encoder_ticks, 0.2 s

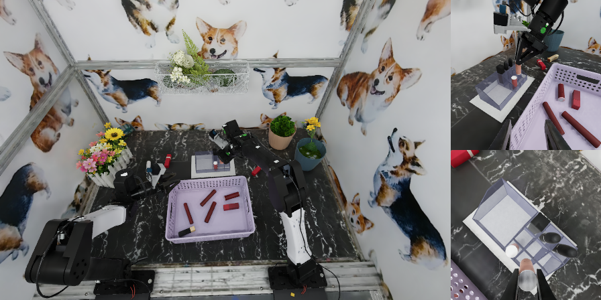R joints 23 123 105 -40 -12 -20, 480 -45 115, 37 40 -84, 75 -66 2, 18. L joints -5 81 27 35 53 13, 329 143 167, 52 -83 -19, -85 -53 2, 35. Camera -129 -44 889, 64 -2 -77, -3 -100 0
2315,3449,3243,1594,1914,1824,18,1995,2964,2359,2448,2646,2196,35

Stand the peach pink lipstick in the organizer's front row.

2314,3450,3230,1608,1905,1829,4,1995,2964,2359,2448,2646,2196,35
